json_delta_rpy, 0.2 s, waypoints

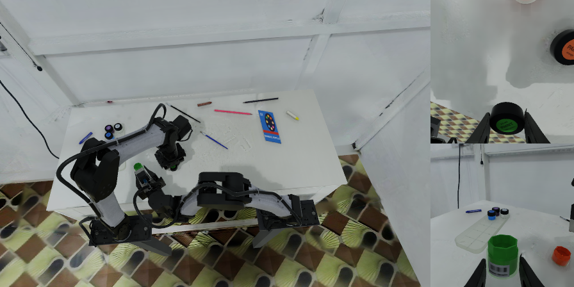R 195 229 95, 86 51 -1, 51 -86 2, 34. L 224 115 60, -7 5 -100, 46 -88 -7, 34. Camera -180 -37 959, 48 -2 -88, -8 -100 -2

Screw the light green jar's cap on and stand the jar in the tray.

{"right": {"position": {"x": 0.0, "y": 0.0, "z": 0.2}, "grip": 0.00}, "left": {"position": {"x": 14.6, "y": 14.4, "z": 34.4}, "rotation": {"roll": -0.9, "pitch": 0.6, "yaw": 16.1}, "grip": 0.26}}
